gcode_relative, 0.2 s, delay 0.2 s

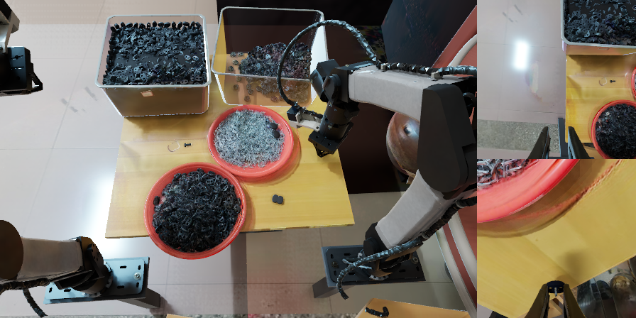R 272 -232 53, -3 0 -100, 74 -67 -2, 16. L 277 347 314, 48 -1 -88, 2 -100 2, 20. Camera -121 5 714, 50 -3 -87, -6 -100 0

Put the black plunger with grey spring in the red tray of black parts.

T1 G91 G1 X-0.3 Y-0.2 Z-0.5 A0.0 B0.1 C0.0 S13.3
T2 G91 G1 X0.0 Y0.0 Z0.0 A0.0 B0.0 C0.0 S20.5
